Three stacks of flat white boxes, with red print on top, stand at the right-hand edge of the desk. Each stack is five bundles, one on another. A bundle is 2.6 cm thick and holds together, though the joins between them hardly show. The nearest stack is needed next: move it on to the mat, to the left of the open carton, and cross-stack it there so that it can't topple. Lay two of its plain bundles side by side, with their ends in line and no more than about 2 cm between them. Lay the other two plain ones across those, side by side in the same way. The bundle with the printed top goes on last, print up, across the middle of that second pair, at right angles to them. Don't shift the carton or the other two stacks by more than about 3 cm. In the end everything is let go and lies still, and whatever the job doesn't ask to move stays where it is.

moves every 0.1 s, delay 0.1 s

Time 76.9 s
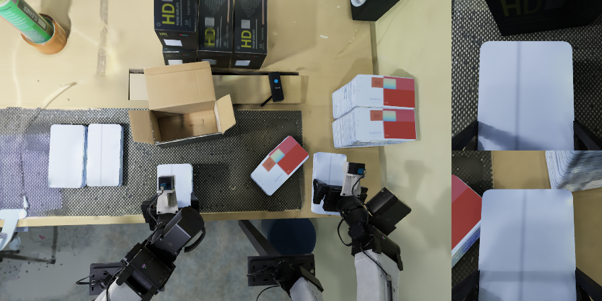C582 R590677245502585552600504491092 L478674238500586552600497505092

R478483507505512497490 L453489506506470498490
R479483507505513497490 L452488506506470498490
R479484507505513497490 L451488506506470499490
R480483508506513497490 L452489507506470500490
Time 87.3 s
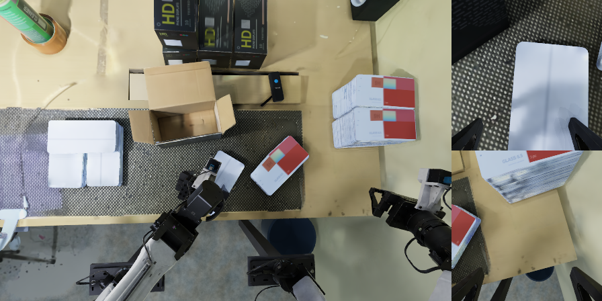C582 R612645239507589545597505475094 L503684248528585544589494454094

R504487502503499496500 L518482500502505491500
R503491500502500497500 L513485500502504493500
R501494500 L508488500502502495500
R500495500 L504492500502501497500
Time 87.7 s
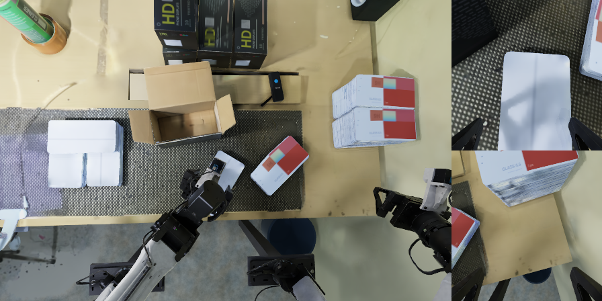C582 R614642240509588547597503475094 L507681248535583544587490451094

R500496500 L502496500
R500496500
R500498500 L498501500
L498501500
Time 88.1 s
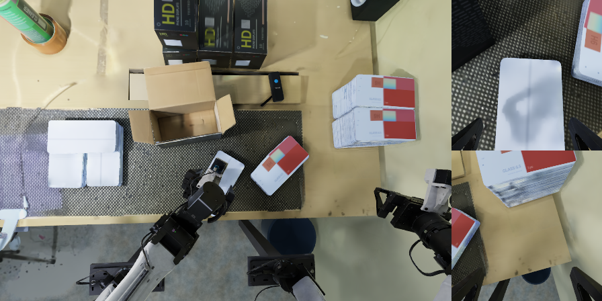C582 R614641239510587548597502475094 L508679249537581545586489450094

L498501500
hold
L499501499
L499501499
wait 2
L499501499
L499512498497500503500
L500520498495501505500
L500524497494501506500
L500525498494500506500
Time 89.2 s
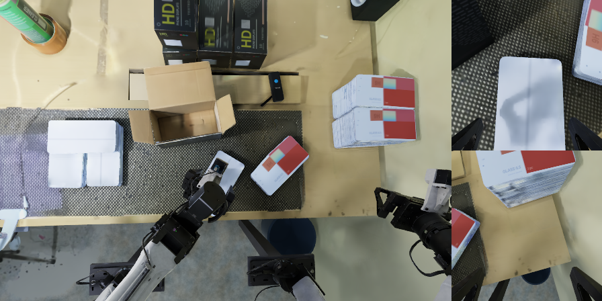C582 R614641240510587548597502475094 L508681248536582544586489450094

L500521498495500505500
L500515499496500504500
L499511499497500503500
L499508499498500502500
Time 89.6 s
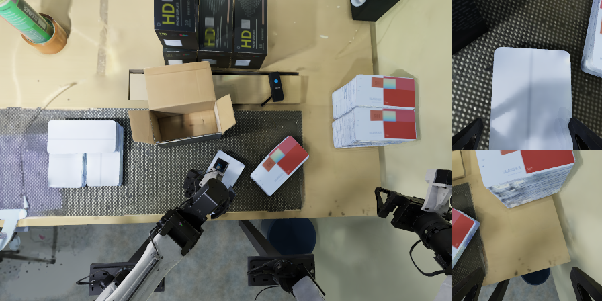C582 R614641240511587548597502475094 L508685248534585541586490450094

L498508499498500502500
L502508497498501502500
L505509495498502502500
L507508494498503502500
L506509495498502502500
L504510498498501503500
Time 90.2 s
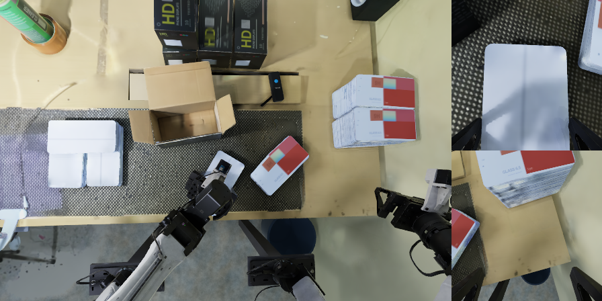C582 R614641240511587548597502475094 L510686246534586539585490448094

L503512498497501503500
L502511498497501503500
L501508498498501502500
L499506498501500506500
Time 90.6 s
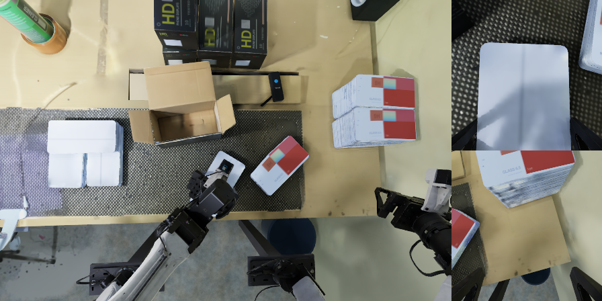C582 R614641240511587548597502475094 L511688247533586538585491448094

L499504498505500510500
L498504498504500509500
L497505501503499507500
L494505503501498505500
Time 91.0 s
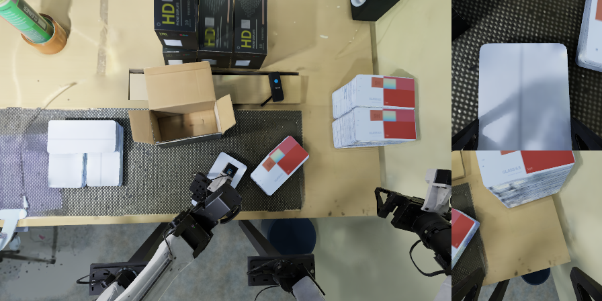C582 R614641240511587548597502475094 L512688245529587541584497446094

L495505502500498504500
L495506502500498504500
L495506502500499503500
L495506502500499503500
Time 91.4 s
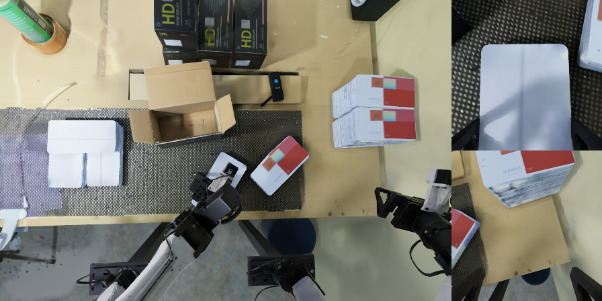C582 R614641240511587548597502475094 L512688246528587541584499446094

L495504501
L496504500
L497503499
L498502499
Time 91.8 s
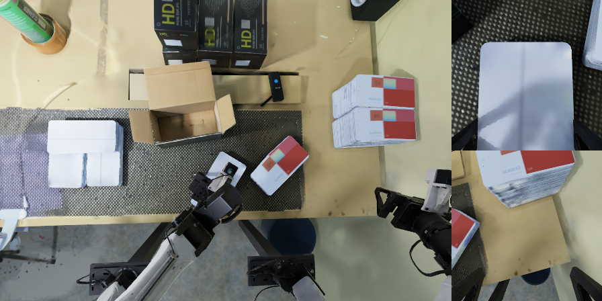C582 R614641240511587548597502475094 L511689246526587542585500447094

hold
hold
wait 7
L500501498499500500460
L500501499499500500460
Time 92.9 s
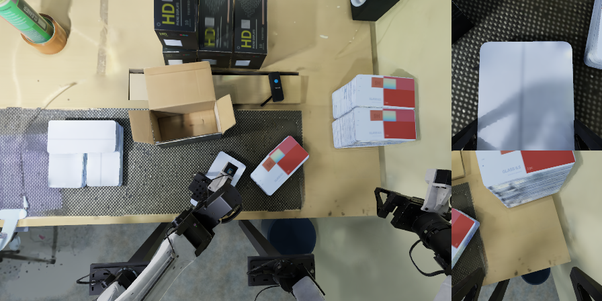C582 R614641240510587548597502475094 L511689246525587542585501447093

L499501499499500500460
L500501499499500500460
L500501498499500500460
hold
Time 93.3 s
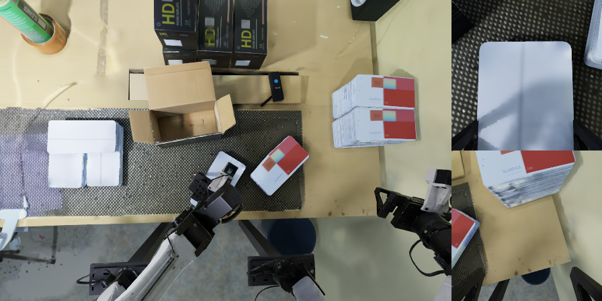C582 R614641240510587548597502475094 L511689246525587542585501447092

hold
L499486499502500497490
L498472499505500493490
L489468498506493492490
L485464502507487491490
L482466507508480491490
L476471510508475492490
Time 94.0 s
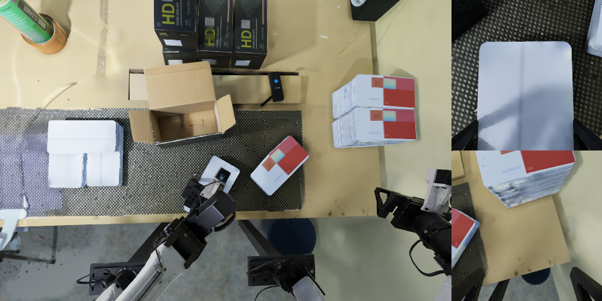C582 R614641240510587548597502475094 L506685242524587543587500451092

L470475509507472493490
L467477509507470493490
L466476510507469493490
L465476511507469493490
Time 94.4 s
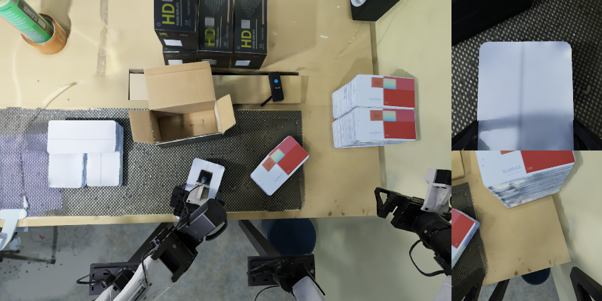C582 R614641240510587548597502475094 L496682241514586549596500472092

L464477510507469493490
L463478509507468494490
L463479508507469495490
L462479507508469495490
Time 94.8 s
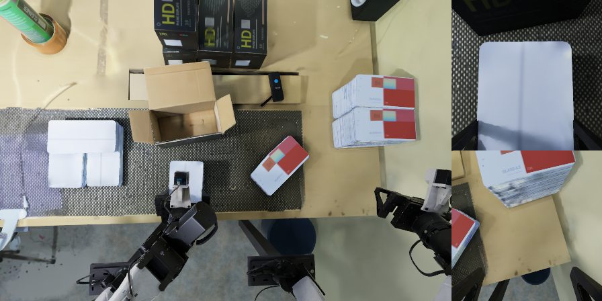C582 R614641240510587548597502475094 L485679240502586552600498499092

L461479507508469495490
L460480506508469496490
L460481506507469497490
L460481505507469497490
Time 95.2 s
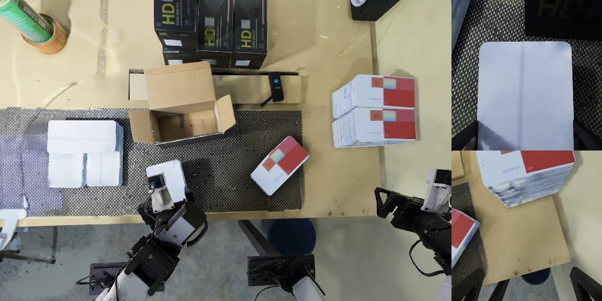C582 R614641240510587548597502475094 L473677239489585551596496527092

L460480505508469497490
L462478506509469497490
L464477508509470497490
L465477509509470498490
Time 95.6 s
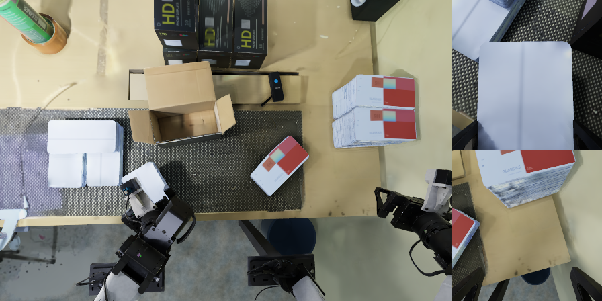C582 R614641240510587548597502475094 L461677237475586545585497553092

L467476511510471498490
L468477511509471499490
L466480511509471499490
L463482511508472500490
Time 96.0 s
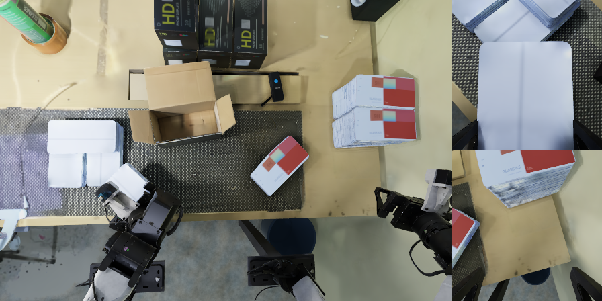C582 R614641240510587548597502475094 L451674237465586538567494574092

L459484512507472501490
L458484515507473501490
L459485519507473501490
L461486521507474501490
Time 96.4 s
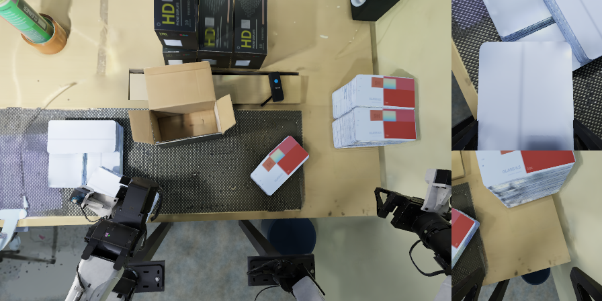C582 R614641240510587548597502475094 L439674238457586527542493590092

L463488522506474502490
L465489522506474502490
L465490522506475502490
L465490521506475502490
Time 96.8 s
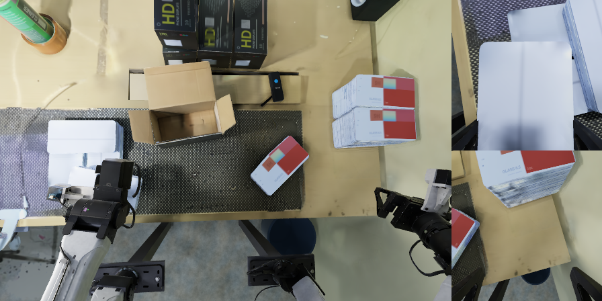C582 R614641240510587548597502475094 L428674242452587514517493598092

L462491521506482503490
L461493522505490503490
L471492517505496503490
L477498519503499503490
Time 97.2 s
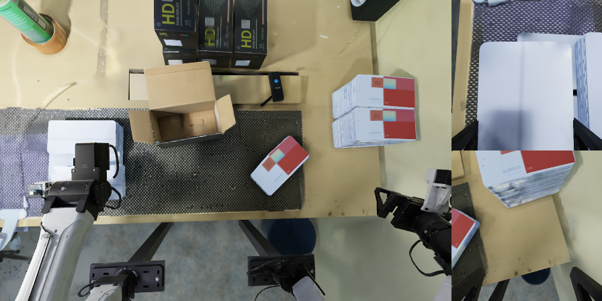C582 R614641240510587548597502475094 L417676245451587505498493600092

L482502520501501503490
L483504520
L486498517502501502490
L491491515504501502490
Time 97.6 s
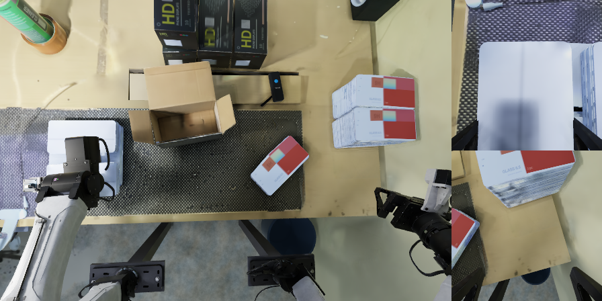C582 R614641240510587548597502475094 L412680247451587501497497600092

L494488514505501503490
L494488513505500503490
L494495511503500502490
L494499511501500502490
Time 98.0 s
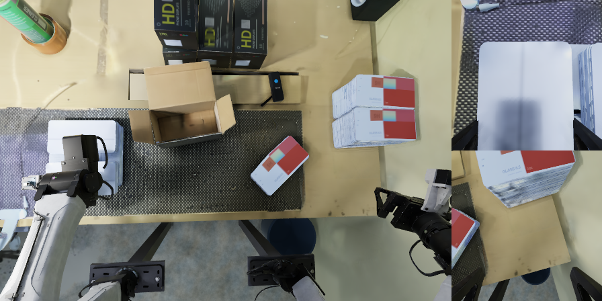C582 R614641240510587548597502475094 L412680248451587502498497600092

L495503509499500502490
L496502506
L496500506
L496501505500500502490
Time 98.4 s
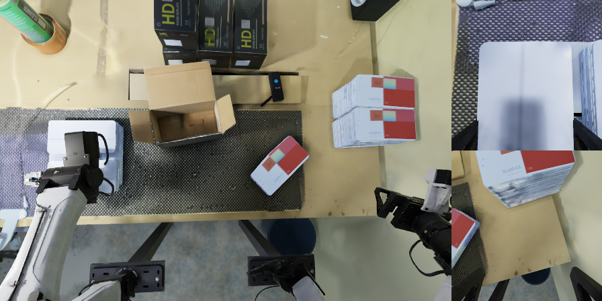C582 R614641240510587548597502475094 L412682249451587500499500600092

L496504505499500502490
L496507504498500502490
L496509502497500502490
L496508501497499502490
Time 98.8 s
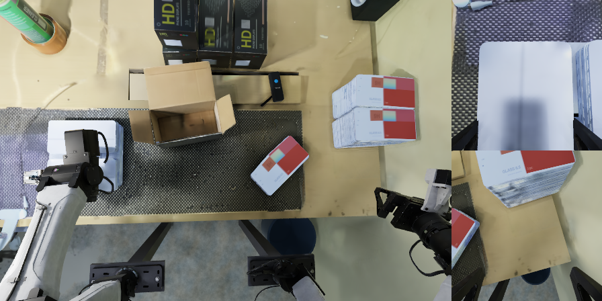C582 R614641240510587548597502475094 L411682250451587500499500600092

L497508500497499501490
L497509499
L497509498
L497509499
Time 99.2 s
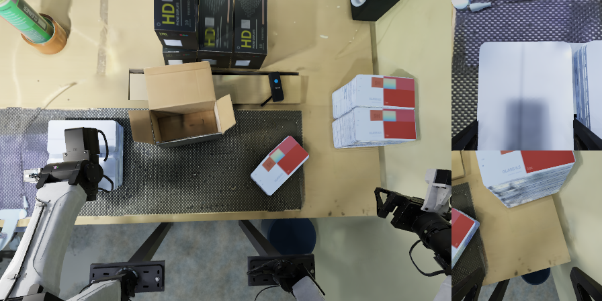C582 R614641240510587548597502475094 L411682251451587499499501600092

L497508498
L498508498
L498508497
L498508498
L498508498
L498508498
L498508497
L498508497
L499504499499500501514
L500500500500500500500
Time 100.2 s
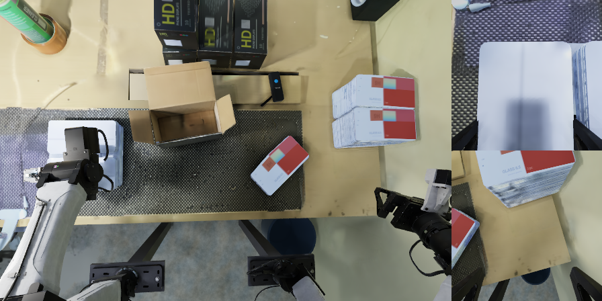C582 R614641240510587548597502475094 L411682251450587499499501600092

L500487500505500501500
L500472500510500501500
L500456501516500502500
L500445501520500502500
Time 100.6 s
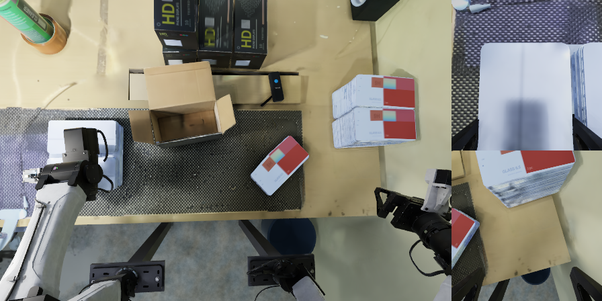C582 R614641240510587548597502475094 L411680251450587502499497600094

L514460497515507502500
L528480492507514501500
L539496489501520501500
L542499491500522501500
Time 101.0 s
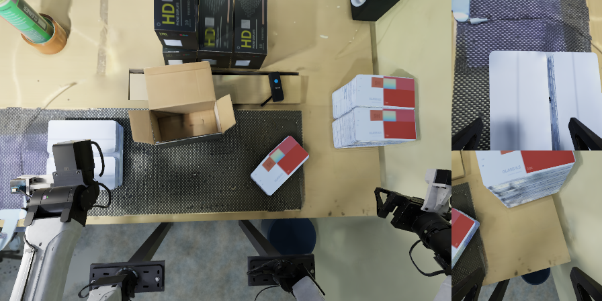C582 R614641240510587548597502475094 L416669251449584518507483598094

L542496492502522501500
L542494494503522501500
L543495494503522501500
L542496494503522501500
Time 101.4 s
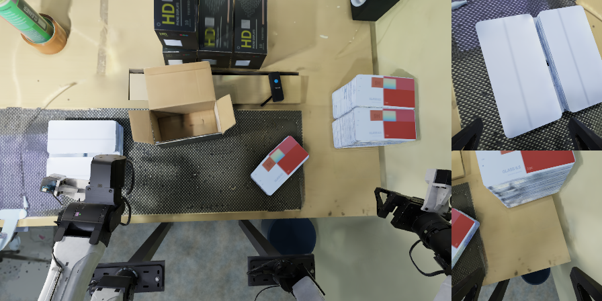C582 R614641240510587548597502475094 L430670248454584528531485594094

L542496495503521500500
L541496496503521500500
L542496497503521500500
L542496497503521500500
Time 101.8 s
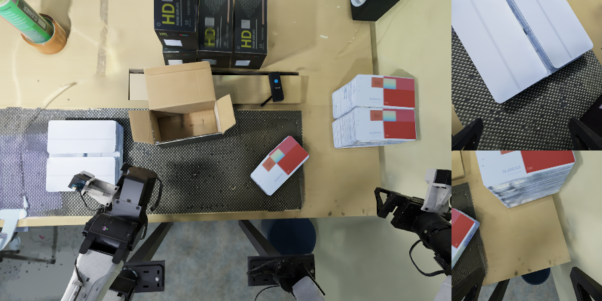C582 R614641240510587548597502475094 L444670247461584539552486584094

L543496497503522500500
L543496498503522500500
L544496499503523500500
L544496500502523499500
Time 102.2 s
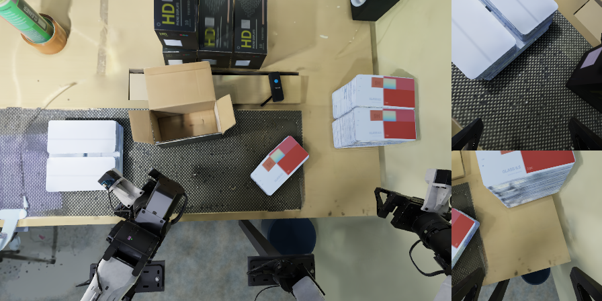C582 R614641240510587548597502475094 L458671247470583547571486569094

L545498501502523499500
L546499502501523499500
L549498503502523499500
L550496504502524498500
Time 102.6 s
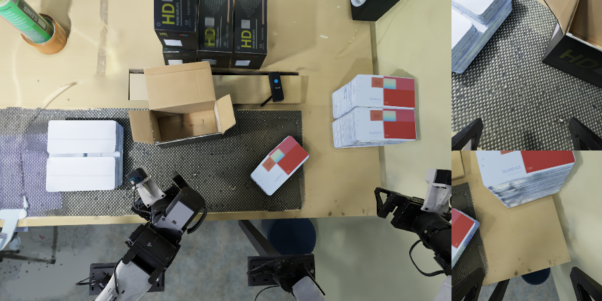C582 R614641240510587548597502475094 L471672246481583552586488551094

L552492506503524497500
L553491508503524497500
L554491508503524497500
L555492508503525497500
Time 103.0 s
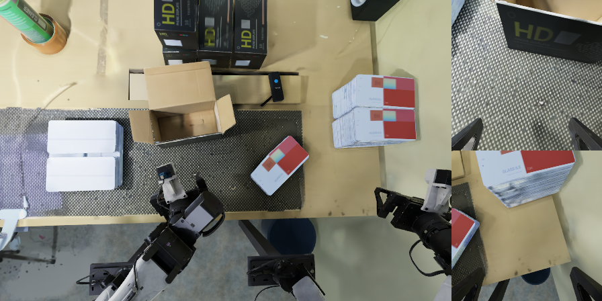C582 R614641240510587548597502475094 L485673247492584554595490529094

L555492507502525497500
L555492508502525496500
L556491508502526496500
L556491508503526496500
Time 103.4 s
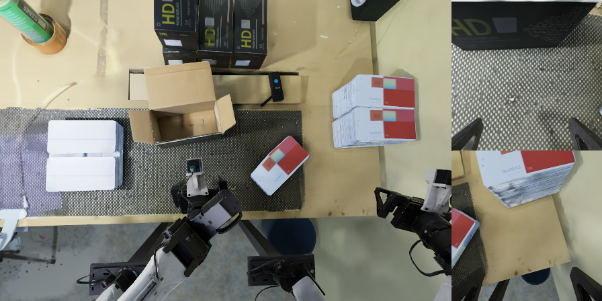C582 R614641240510587548597502475094 L499675249504584554599491507094

L557491508503527496500
L558491509503527496500
L558491509502527496500
L558490509502527496500
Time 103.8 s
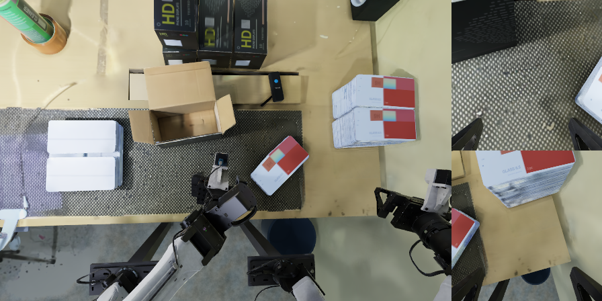C582 R614641240510587548597502475094 L513676252516585550598492483094

L557490508502527495500
L557491507502527496500
L557491507502527496500
L557491507502527496500
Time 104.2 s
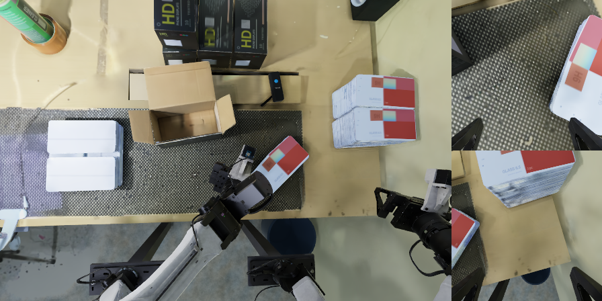C582 R614641239510587548597502475094 L527677256527586544591492460094

L556492505502528496500
L553493504501527497500
L538493500501521497500
L533495498500516497500
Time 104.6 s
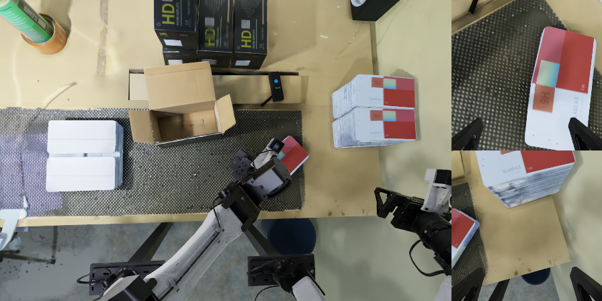C582 R614641239510587548597502475094 L542678260537585537580491440094

L530497497500513497500
L532497499501511497500
L526496497501508497500
L521495497500506497500
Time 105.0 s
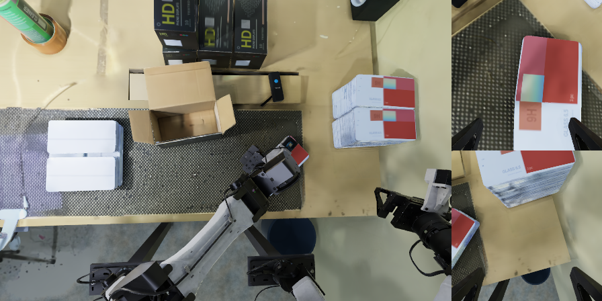C582 R614641239511587548597502475094 L549680261540585533573492432094

L520494498500505496500
L520494500501504496500
L519495499501504496500
L519495499501504496500
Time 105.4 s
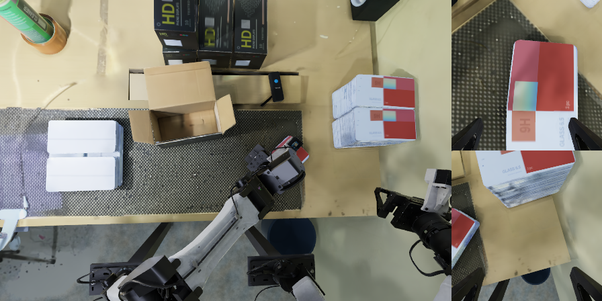C582 R614641239511587548597502475094 L552681262541585532572492431094

L519494499501504496500
L519493500501503495500
L517492499501503495500
L515491498501503496500
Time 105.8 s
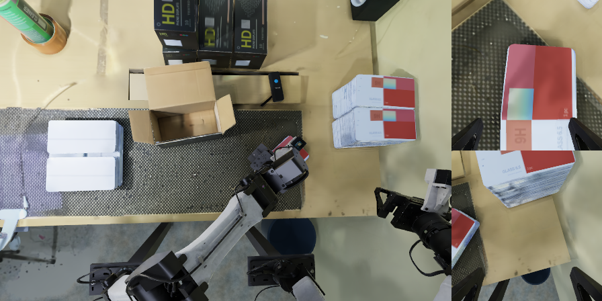C582 R614641239511587548597502475094 L555683262541585532571492430094

L514490498501503496500
L513489498501503495500
L511490498500502496500
L510491498500502496500
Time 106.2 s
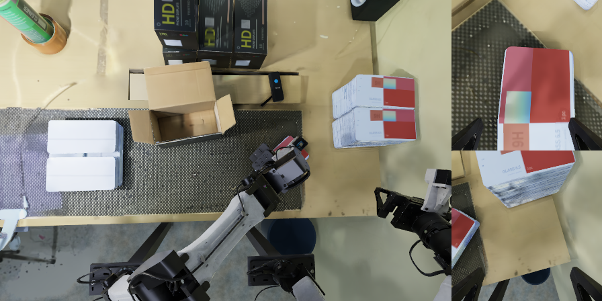C582 R614641239511587548597502475094 L556683262542585532570492429094

L510491498500502496500
L509492498500502496500
L507494498501502497500
L505495500
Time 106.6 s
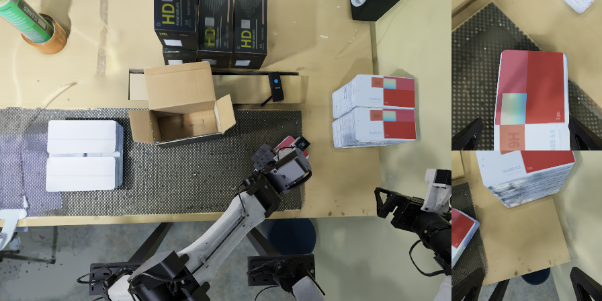C582 R614641239511587548597502475094 L557681262544584531569490429094

L504496501
L502496502
L501497502
L500498501
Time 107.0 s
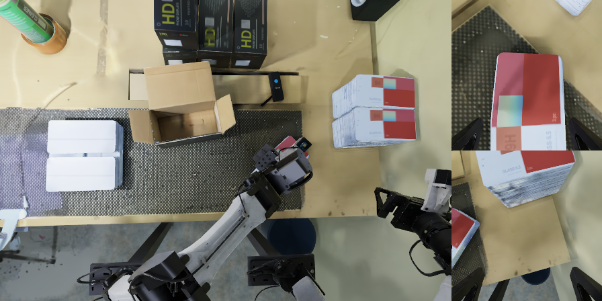C582 R614641239511587548597502475094 L558681262545584531569490428094

hold
hold
hold
hold
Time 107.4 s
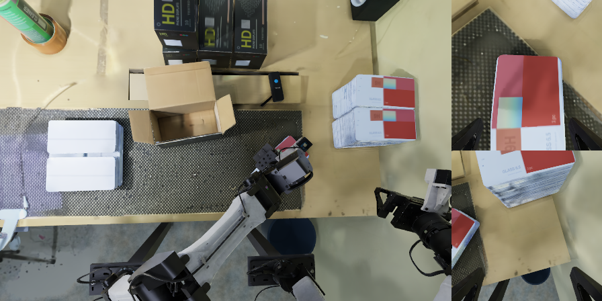C582 R614641239511587548597502475094 L559681262546583532568490428094

L498509499499499502500
L497516499498500503500
L497517498497500503500
L498521498497500504500
L498524498497500504500
L498520498497500504500
L499514499498500503500
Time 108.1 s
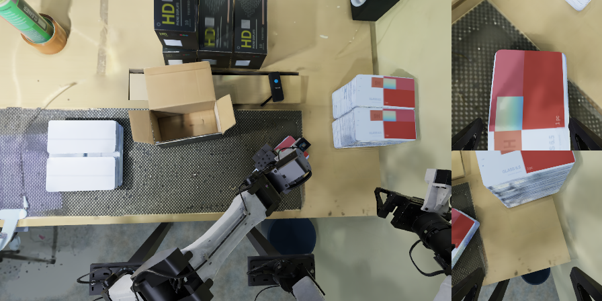C582 R614641239511587548597502475094 L558684262544585530568490428094

L499509499
L499507499
L502508496
L504508494499501502500
L506508492
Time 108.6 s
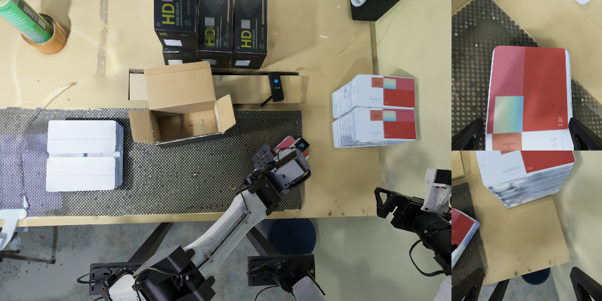C582 R614641239511587548597502475094 L558686261543585530568490428094

L505509493
L503511495498501502500
L502513497
L501512498
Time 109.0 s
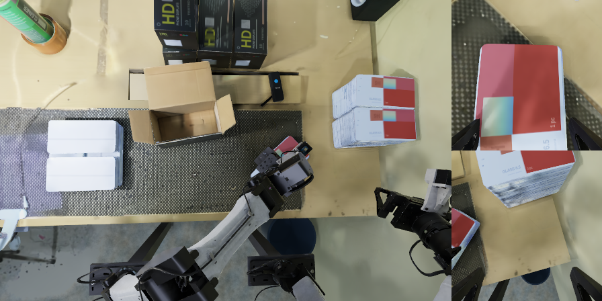C582 R614641239511587548597502475094 L560687259543585529567491426094

L500509498
L500504499504499505500
L500502500508498508500
L500503499508498507500
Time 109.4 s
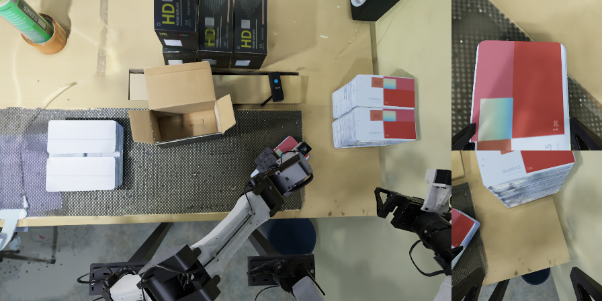C582 R614641239511587548597502475094 L560688259542586530567492426094

L498504500505498506500
L496505501502498504500
L495505503501498503500
L495506502501499503500
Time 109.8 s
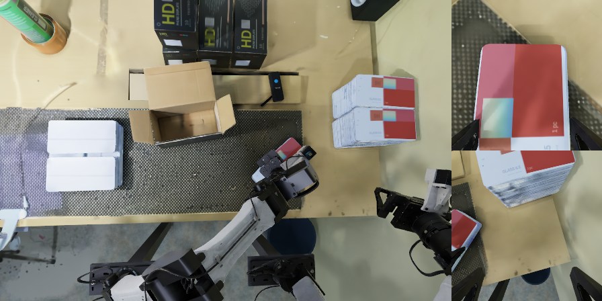C582 R614641239511587548597502475094 L561688259539586534568498426094

L495506502500499503500
L496505501500499503500
L497505501
L498503500
